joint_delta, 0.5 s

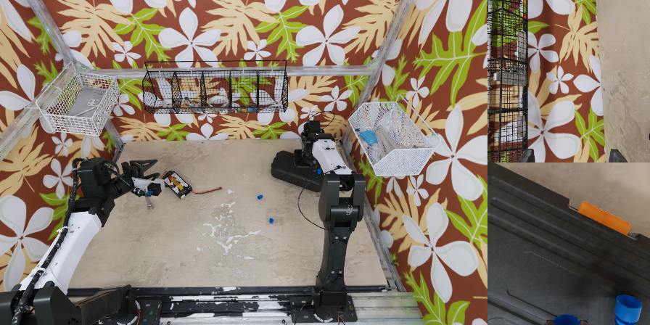R joints -1 123 109 -52 0 0, 515 -316 100, 38 0 -92, -2 -100 0, 14. L joints 6 67 52 -8 39 96, 368 229 269, 76 -57 -31, -34 6 -94, 44. Camera -124 -64 874, 65 0 -76, -2 -100 -1

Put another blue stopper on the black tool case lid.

R503500473538503502486 L500500500500500500501
